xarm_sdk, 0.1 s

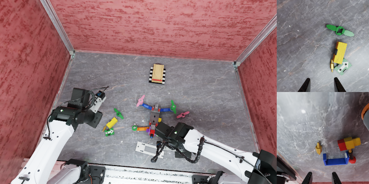R 144 -162 69, 3 -36 -93, 100 1 3, 28. L 248 264 133, 34 -14 -93, -41 -91 -1, 34. Camera 25 54 827, 47 3 -88, 8 -100 1
right.set_servo_cartesian([144.5, -162.2, 68.6, 178.1, 21.1, 89.9])
right.set_gripper_position(244)
left.set_servo_cartesian([247.6, 263.7, 133.3, -179.3, -21.4, -24.4])
left.set_gripper_position(301)

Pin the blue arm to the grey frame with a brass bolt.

right.set_servo_cartesian([137.9, -168.2, 66.1, 179.8, 23.2, 91.1])
right.set_gripper_position(242)
left.set_servo_cartesian([244.6, 262.8, 131.5, -179.7, -20.5, -24.1])
left.set_gripper_position(299)
